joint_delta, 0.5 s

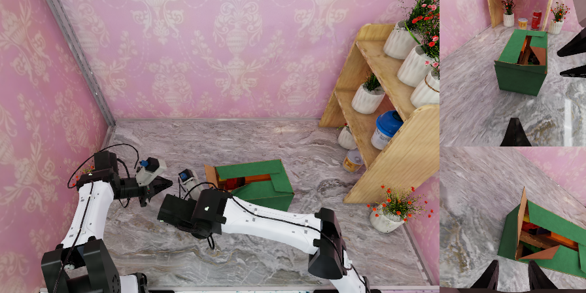R joints 75 123 122 -74 47 37, 243 103 206, 74 -4 -67, 34 -84 42, 34. L joints 15 77 57 -53 64 72, 288 225 204, 35 -84 -41, -92 -38 1, 0. Camera -117 69 891, 62 0 -78, 0 -100 0

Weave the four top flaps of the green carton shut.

R478488443563504491501
